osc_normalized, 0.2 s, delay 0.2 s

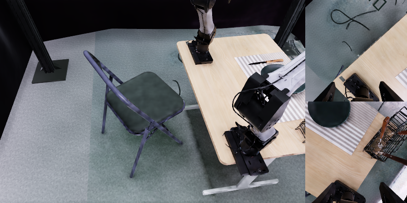R 167 -234 270, 37 19 -91, 57 -82 6, 70. L 119 452 246, 15 29 -95, 73 -68 -10, 70. Camera -414 -631 761, 9 63 -77, 99 -14 0

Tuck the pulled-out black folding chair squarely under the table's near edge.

[-0.110, 0.084, -0.044, 0.022, 0.019, 0.156, -0.47, -0.157, 0.053, -0.067, -0.012, 0.094, 0.201, -0.47]
